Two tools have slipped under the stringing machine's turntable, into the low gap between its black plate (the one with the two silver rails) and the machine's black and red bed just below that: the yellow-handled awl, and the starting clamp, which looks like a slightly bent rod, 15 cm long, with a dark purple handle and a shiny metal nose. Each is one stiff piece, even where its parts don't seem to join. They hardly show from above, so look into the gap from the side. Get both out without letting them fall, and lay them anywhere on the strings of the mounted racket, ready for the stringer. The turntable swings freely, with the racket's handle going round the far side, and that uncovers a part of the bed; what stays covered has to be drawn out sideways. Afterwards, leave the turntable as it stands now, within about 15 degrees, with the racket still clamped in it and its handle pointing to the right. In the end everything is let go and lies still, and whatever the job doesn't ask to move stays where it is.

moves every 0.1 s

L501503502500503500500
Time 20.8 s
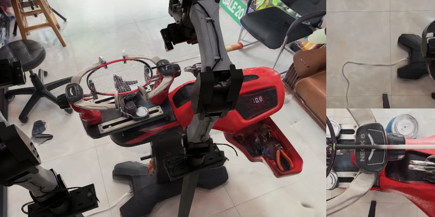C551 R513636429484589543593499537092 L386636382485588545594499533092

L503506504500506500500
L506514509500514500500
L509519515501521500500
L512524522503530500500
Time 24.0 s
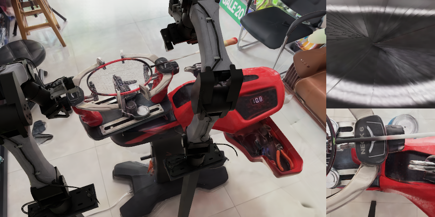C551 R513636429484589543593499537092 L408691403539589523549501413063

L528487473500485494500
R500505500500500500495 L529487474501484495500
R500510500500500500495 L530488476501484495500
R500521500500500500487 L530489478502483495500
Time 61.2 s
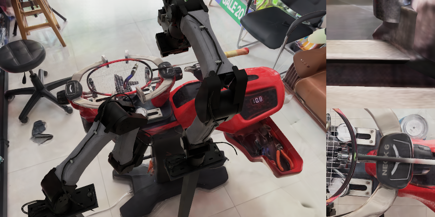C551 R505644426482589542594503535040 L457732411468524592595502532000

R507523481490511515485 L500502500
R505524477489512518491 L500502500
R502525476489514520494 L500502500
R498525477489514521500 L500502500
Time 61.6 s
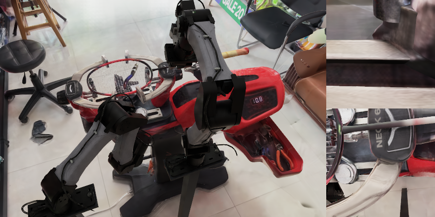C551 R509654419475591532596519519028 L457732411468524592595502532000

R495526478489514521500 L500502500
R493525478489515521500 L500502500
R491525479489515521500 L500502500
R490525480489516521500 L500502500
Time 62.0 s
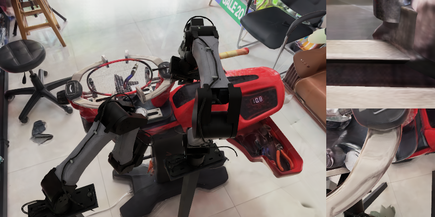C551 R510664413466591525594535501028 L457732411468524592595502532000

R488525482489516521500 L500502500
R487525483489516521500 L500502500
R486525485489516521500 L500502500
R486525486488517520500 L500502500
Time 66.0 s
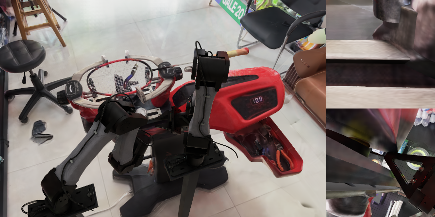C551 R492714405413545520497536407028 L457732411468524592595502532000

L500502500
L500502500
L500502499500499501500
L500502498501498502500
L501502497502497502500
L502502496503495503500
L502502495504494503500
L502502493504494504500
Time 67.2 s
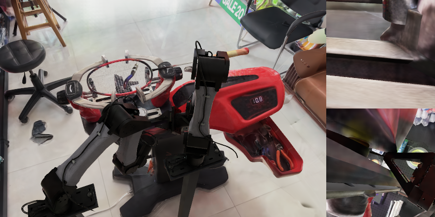C551 R492714405413545520497535407028 L457731411460517590591499540000

L501503493500499505500
L501503493499499505500
L501503493499500505500
L501503493498500505500
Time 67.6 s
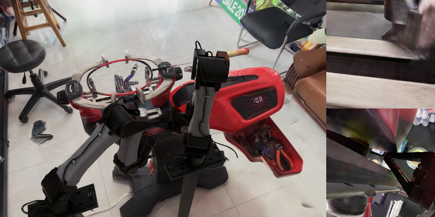C551 R492714405413545520497535407028 L457731410459516590591499542000

L500503493498500505500
L499503495498500504500
L498502497498500503500
L497501498
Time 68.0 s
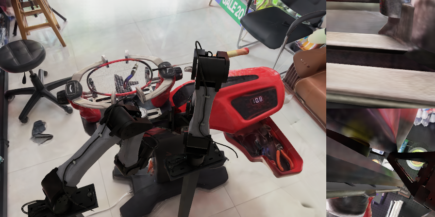C551 R492714405413545521497536407028 L458732409459515590591500541000

L498501498
L498501499
L498501499
L498501499
L498501499
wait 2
L500500501500500501518
L500500500500500501518
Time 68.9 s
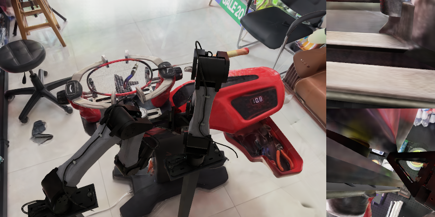C551 R492714405413545521497536407028 L458732409459515590591501542007

L500500501500500500512
hold
L502501501
L502501501
L502501502
L501501502
L500500503
L500500503
L499501505
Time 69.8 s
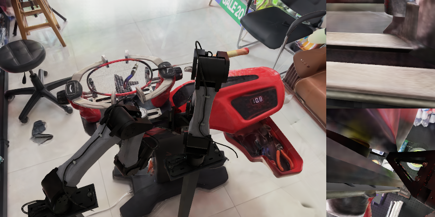C551 R492714405413545521497536407028 L457732409458515589590503542019

L498501506
L498501507
L497502509
L496502510
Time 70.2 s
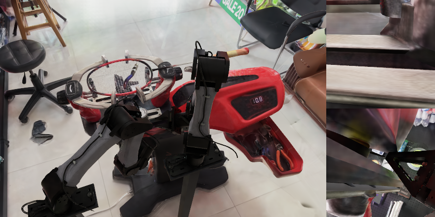C551 R492714405413545521497536407028 L457731409458515590591505542019

L495502510
L495502509
L495503509
L495503507
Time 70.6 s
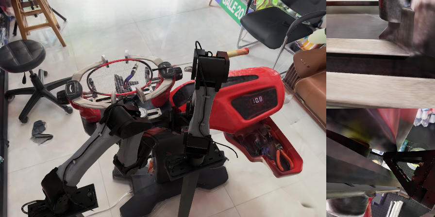C551 R492714405413545521497536407028 L457731410459515590591504541019

L496503507
L496503507
L496503507
L495503506
L496503507
L496503507
L495503506
L496503506
L495503506
L496503507
L496503507
L496503506
L496503505
L497503503501499497500
L498502499501500495500
L500501494502500493500
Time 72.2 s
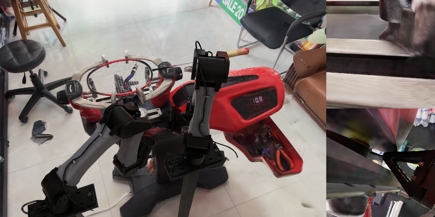C551 R492714405413545521497536407028 L457731410459515590591503541019

L502500489502500490500
L505497485503500487500
L504496487502500491500
L506494489503499489495
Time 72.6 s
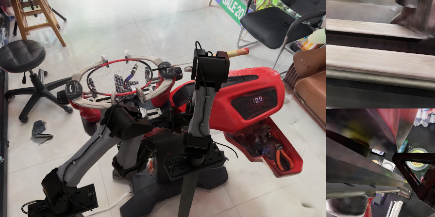C551 R492714405413545521497536407028 L457733406461517591591495540018

L506492492505498485495
L506491493508497480500
L507484496512495474500
L509479501516493469500
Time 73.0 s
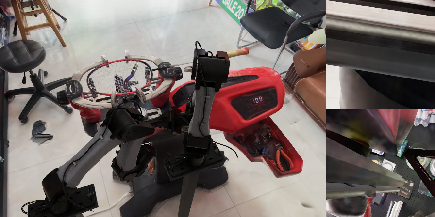C551 R492714405413545521497536407028 L457736402463522590591490540015

L510477503517492466500
L509478503518492465500
L509478502518492465500
L508478502518492466500
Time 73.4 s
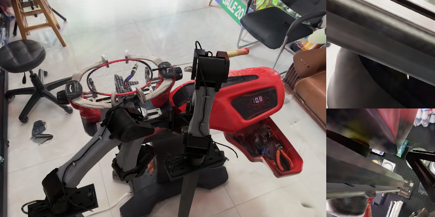C551 R492714405413545521497536407028 L457736401463523590582462543015

L509478502518492466500
L509477503518492465500
L509477503518492465500
L509478503517492465500
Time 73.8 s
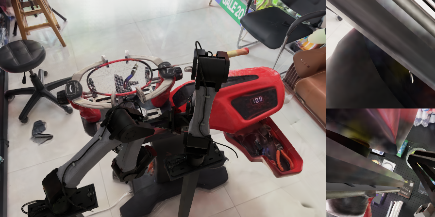C551 R492714405413545521497536407028 L457736400464524590566438543015

L509478503517492465500
L509478503517492466500
L509478502517492466500
L509479502517492468495
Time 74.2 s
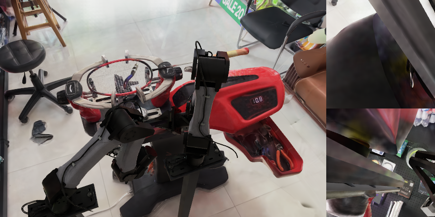C551 R492714405413545521497536407028 L458735400465525590545420539013

L509479502516492470495
L508478503514493475500
L507478504513494479500
L507478505511495485500
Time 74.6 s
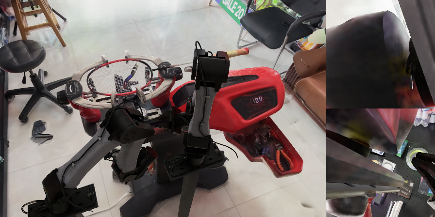C551 R492714405413545521497536407028 L458735399466525591529411536009

L507479505510496488500
L507479505509497490500
L507479505509497492500
L507479505508497492500
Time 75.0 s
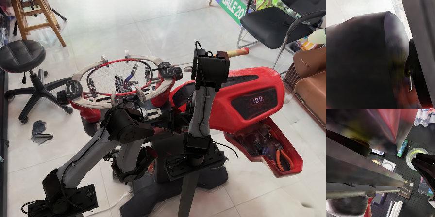C551 R492714405413545521497536407028 L458735399466525591526410535009

L506481505508497493500
L504484503507497495500
L500491501504498498500
L499495501503499499500
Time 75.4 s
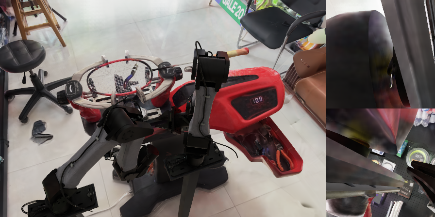C551 R492714405413545521497536407028 L460731400465522591521407530009

L500497501
L500498501
hold
hold
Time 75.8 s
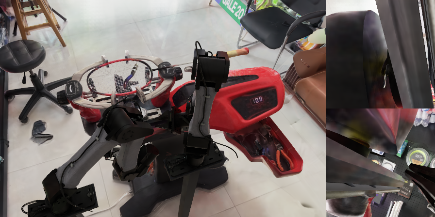C551 R492714405413545521497536407028 L460730400465520592519406528009

L499502500
L499502499
L499502499
L499502499
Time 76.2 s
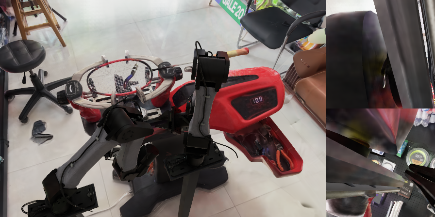C551 R492714405413545521497536407028 L460730400465520592520406528009

L499502500
L499502500
L499502501500499500500
L499503502500499499500
L498503505502498497500
L496504506503497495500
L496504509504496493500
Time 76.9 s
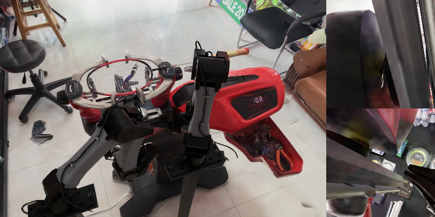C551 R492714405413545521497536407028 L460729401466520592519406528009

L494506512505495492500
L494507513506494492500
L494507512506495492500
L494506511506495492500
